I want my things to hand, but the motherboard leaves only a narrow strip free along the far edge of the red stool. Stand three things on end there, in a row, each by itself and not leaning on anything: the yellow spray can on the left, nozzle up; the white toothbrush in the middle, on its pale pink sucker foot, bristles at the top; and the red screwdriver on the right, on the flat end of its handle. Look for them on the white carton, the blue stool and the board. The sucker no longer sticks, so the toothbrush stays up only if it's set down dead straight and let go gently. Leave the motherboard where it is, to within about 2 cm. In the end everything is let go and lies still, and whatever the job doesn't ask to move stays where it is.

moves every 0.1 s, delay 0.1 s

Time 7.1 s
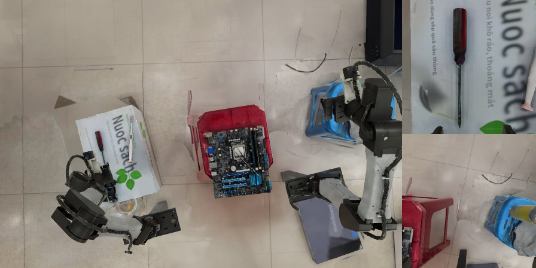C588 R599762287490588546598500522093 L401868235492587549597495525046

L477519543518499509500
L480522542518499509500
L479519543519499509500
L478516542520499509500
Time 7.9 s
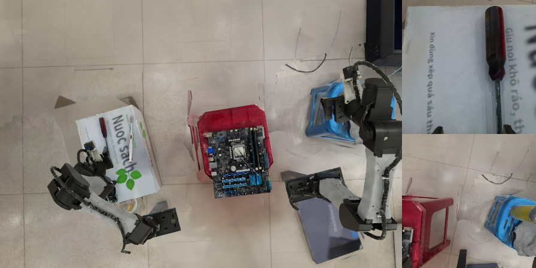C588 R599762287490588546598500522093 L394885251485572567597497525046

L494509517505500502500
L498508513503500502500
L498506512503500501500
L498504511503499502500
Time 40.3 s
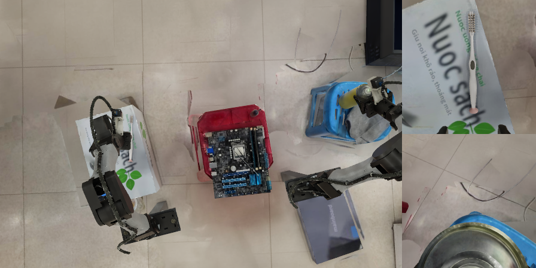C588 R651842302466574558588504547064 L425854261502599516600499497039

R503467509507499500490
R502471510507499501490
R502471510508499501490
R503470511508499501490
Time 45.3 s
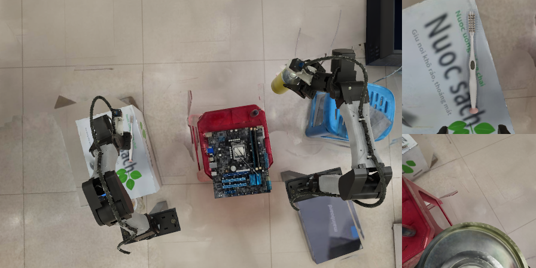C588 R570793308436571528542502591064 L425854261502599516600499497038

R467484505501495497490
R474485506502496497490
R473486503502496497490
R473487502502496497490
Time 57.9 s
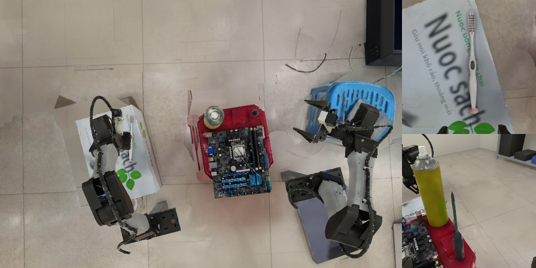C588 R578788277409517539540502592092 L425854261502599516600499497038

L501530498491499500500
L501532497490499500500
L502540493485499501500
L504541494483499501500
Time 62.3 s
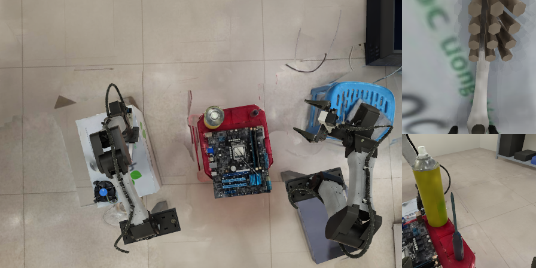C588 R578788277409517539540502592092 L425894258500597475600500500021

L501500499500500499491
L501500500500500499492
L501500500500500500494
L501500500500500500495
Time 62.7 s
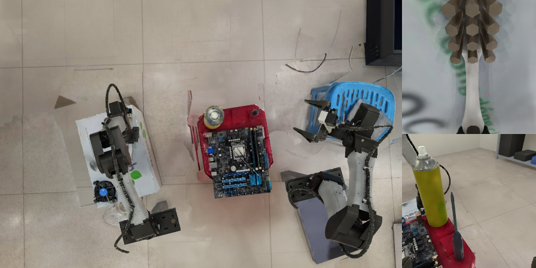C588 R578788277409517539540502592092 L425894258500597475600500500012

L500500500500500500495
L500500501501500500495
L500492501501500500505
L500484501
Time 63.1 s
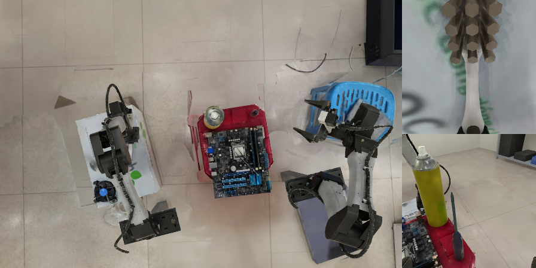C588 R578788277409517539540502592092 L425894258500597475600500500011

L500469501
L499456503
L497459510
L495469515504500501500
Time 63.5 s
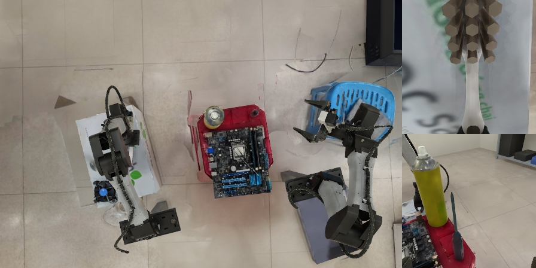C588 R578788277409517539540502592092 L426889255501596472600499500011

L496483511503500501500
L498490506
L497490507
L497490508
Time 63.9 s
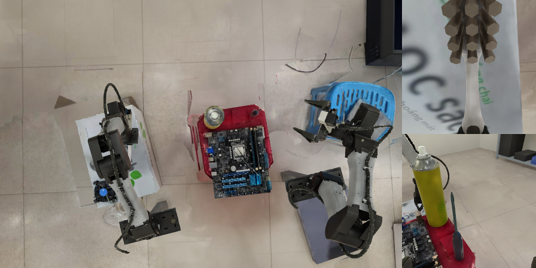C588 R578788277409517539540502592092 L426885256501596473600499500011

L497491509
L497491509
L497493509
L497496507
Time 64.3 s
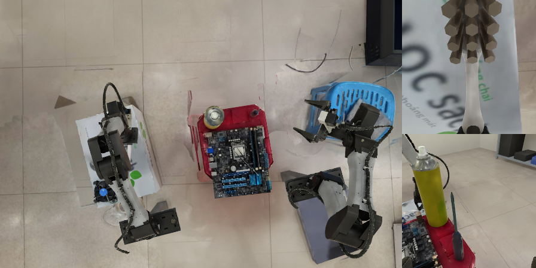C588 R578788277409517539540502592092 L426884256501596473600499500011

L498499504
hold
hold
hold
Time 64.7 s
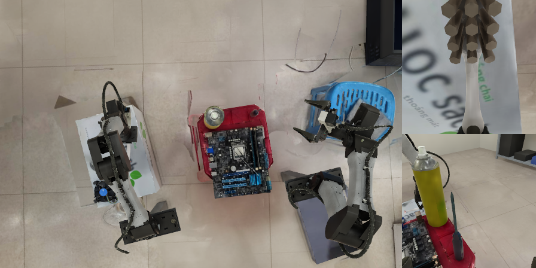C588 R578788277409517539540502592092 L425883258501597475600499500011

L509484498
L518468496
L532451493503500500500
L541444490506499500500
L546445487511498500500
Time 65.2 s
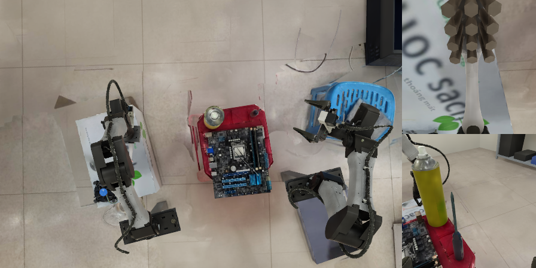C588 R578788277409517539540502592092 L429874258499597477600501499011

L546449486515496500500
L545452488520495500500
L544453494523494501500
L544452498525493501500
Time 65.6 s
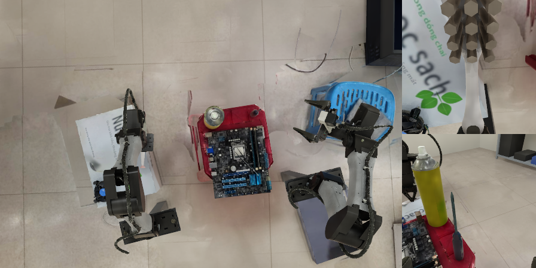C588 R578788277409517539540502592092 L446852253498600494600502498011

L544452501526493501500
L542452499526492501500
L541453498526492501500
L539453498525491502500
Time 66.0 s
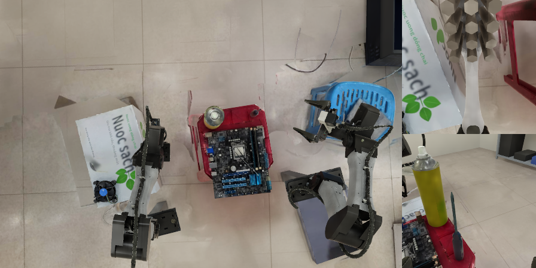C588 R578788277409517539540502592092 L461836251498598518600502499011

L537454499525490503500
L536455499524489504500
L535455499525488504500
L536452503526487504500
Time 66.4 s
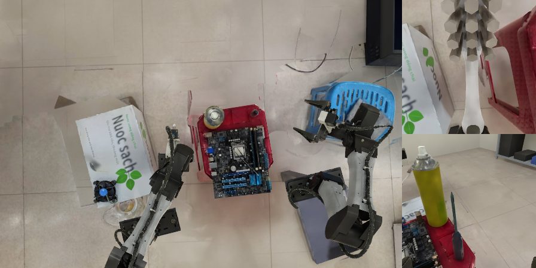C588 R578788277409517539540502592092 L478819249499590543600502499011

L538446509529487503500
L540444515531486503500
L541446516531486503500
L537458519528487503500
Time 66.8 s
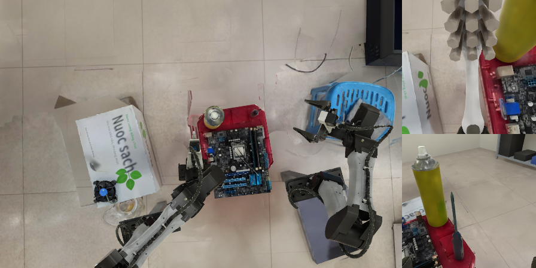C588 R578788277409517539540502592092 L494804246497578563600503502011

L532466519525488503500
L528471520524489503500
L520477517519491502500
L523483521519492501500
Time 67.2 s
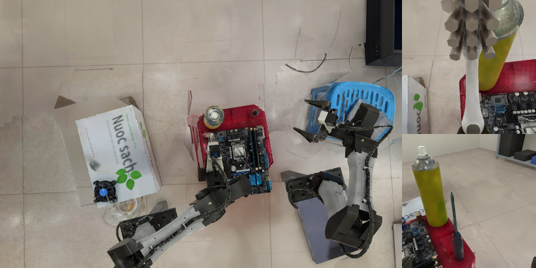C588 R578788277409517539540502592092 L508794249491562578600504508011

L528487525520493501500
L539489529522494501500
L532490523519495500500
L529493526519495499500
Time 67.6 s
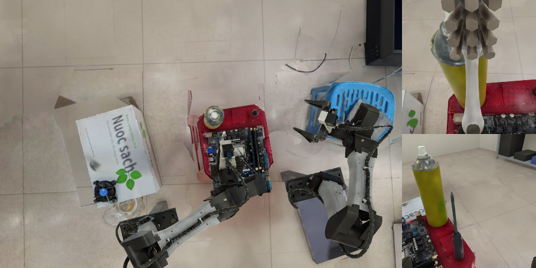C588 R578788277409517539540502592092 L518792255486550586599506513011

L529495530520495499500
L535501535521496500500
L526501528516496501500
L520504529514496500500
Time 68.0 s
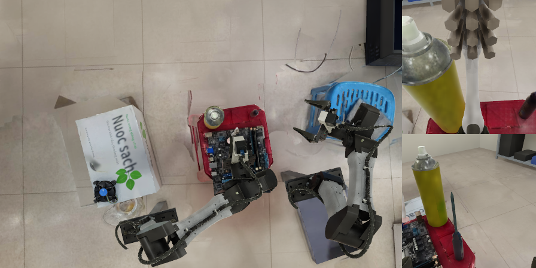C588 R578788277409517539540502592092 L527795261485538591599505514011

L517506532514496498500
L517513536514496498500
L511513529511496499500
L505513525509496499500
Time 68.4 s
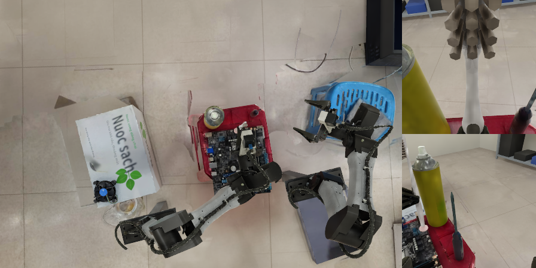C588 R578788277409517539540502592092 L533800268485530594599504514011

L501510521507496498500
L498514521506496499500
L496518519505496500500
L497517516504497500500
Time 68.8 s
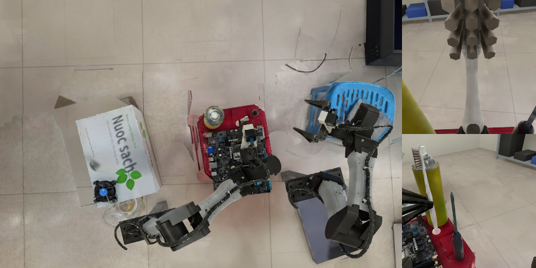C588 R578788277409517539540502592092 L534803274485527595599502515011

L498513511503498500500
L497513510503498500500
L496515509
L495518510
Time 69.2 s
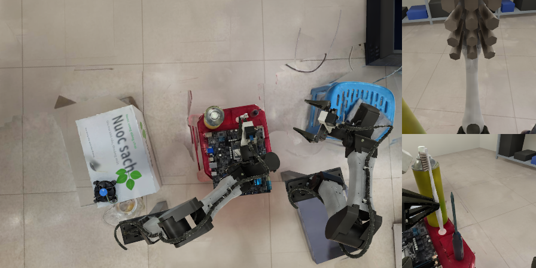C588 R578788277409517539540502592092 L534804276484525596599501516011

L495521510
L495521509
L496519508
L496516506
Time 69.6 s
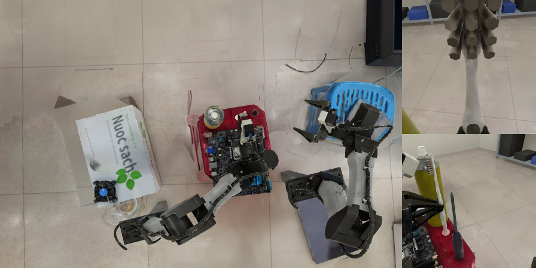C588 R578788277409517539540502592092 L534806278484524596599501517011

L496513505
L496513504
L496513504
L496513504
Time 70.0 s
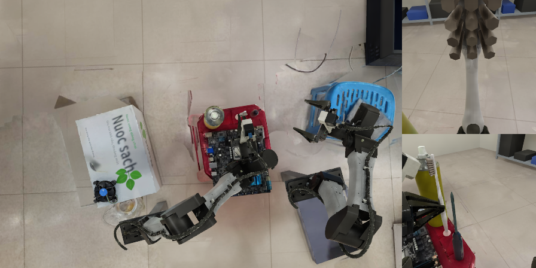C588 R578788277409517539540502592092 L534806278484524596599501516011

L496512503
L497506502
hold
L500497501
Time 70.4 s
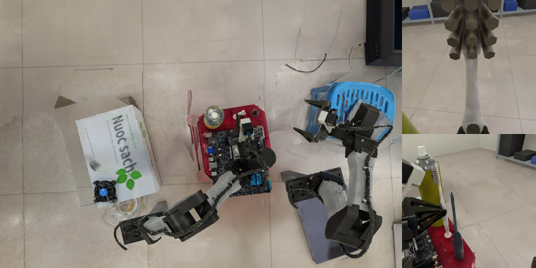C588 R578788277409517539540502592092 L533810279483524596599503517011

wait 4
L498502500500499499500
L496505500
L496506499499499498500
L496508499
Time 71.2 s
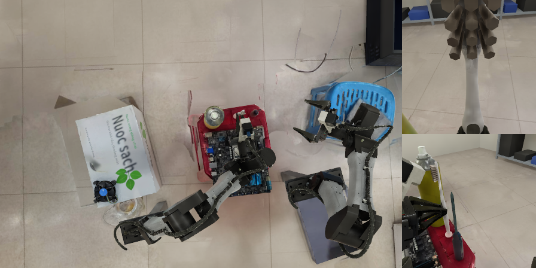C588 R578788277409517539540502592092 L532810279483524596598501517011

L497510499
L498511498
L498512499
L499509499
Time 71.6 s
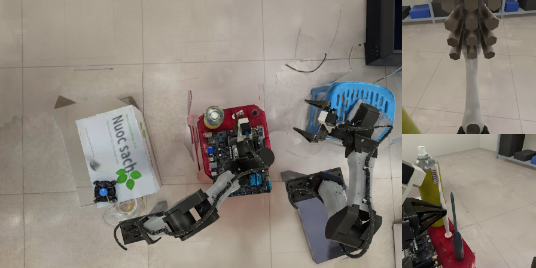C588 R578788277409517539540502592092 L531812279482524595598501518011

L500505500
L500503500
L501503500
L501503499
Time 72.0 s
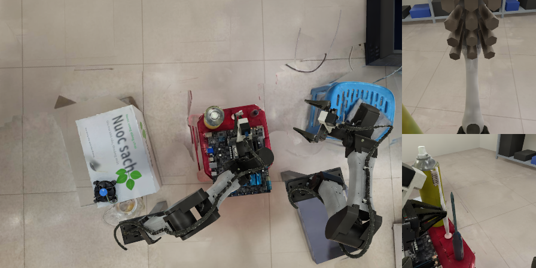C588 R578788277409517539540502592092 L531813279482524595598502518011

L501503499
L501503499
L501503499
L501502499
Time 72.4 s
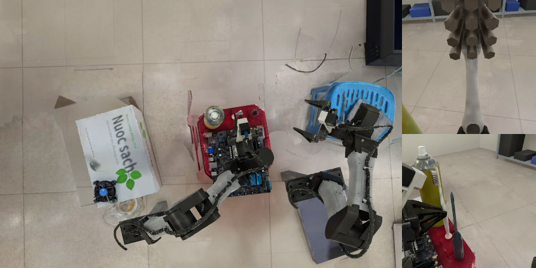C588 R578788277409517539540502592092 L531813279482524595598500518011

hold
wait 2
L501501500
hold
L500501500500501500514
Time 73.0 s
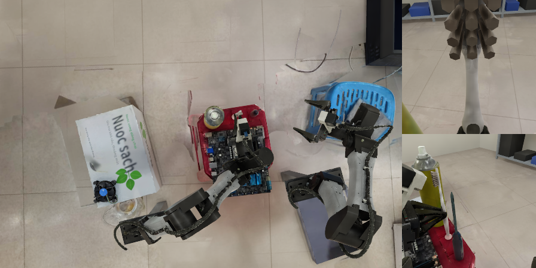C588 R578788277409517539540502592092 L531814279482525595598500518011

hold
hold
L501499500500500500491
L500499500500500500495
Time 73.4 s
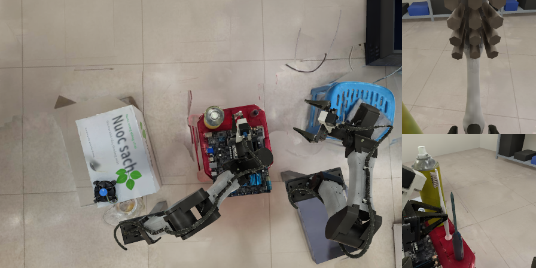C588 R578788277409517539540502592092 L531814279483525595598499518022

L500499500500500500494
hold
hold
hold
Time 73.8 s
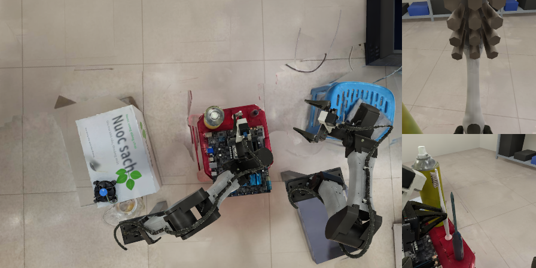C588 R578788277409517539540502592092 L531814279483525595598499518016

hold
hold
L500499500500500500526
L500499500500500500526
L500499500500500500514
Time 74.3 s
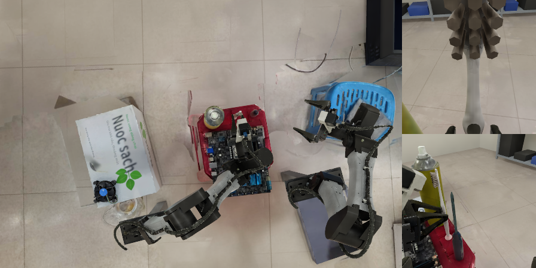C588 R578788277409517539540502592092 L531814279483525595598499518027

hold
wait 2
L502494490
L504489479
L506476466497504500500
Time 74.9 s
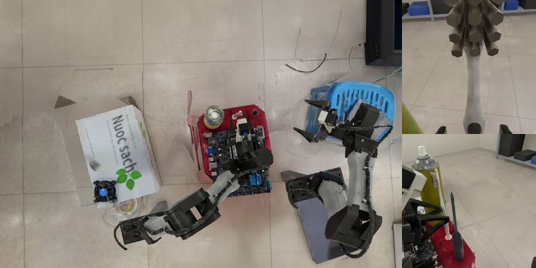C588 R578788277409517539540502592092 L531815278483525595598500517041

L507462455495508498500
L505448456491511497500
L503446461487514497500
L502457464485514500500
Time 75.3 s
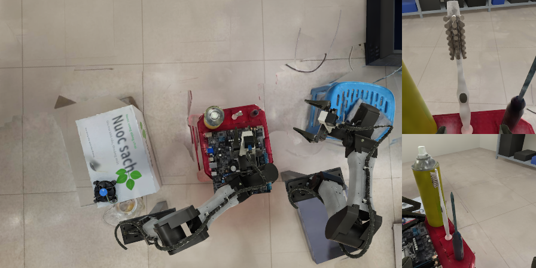C588 R578788277409517539540502592092 L535805268491529595600500509041

L504466463485514501500
L505482472489510502500
L502494482492505502500
L499500493495502502500
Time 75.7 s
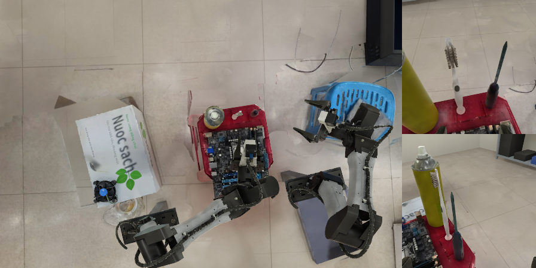C588 R578788277409517539540502592092 L536792257505541591600499495041

L500498497
L502494499
L502492500501500497500
L502492500501499497500
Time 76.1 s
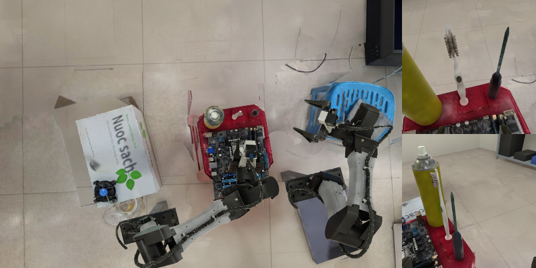C588 R578788277409517539540502592092 L535794256505545589600502494041

L501494500
L501494500
L501496499
L500498499
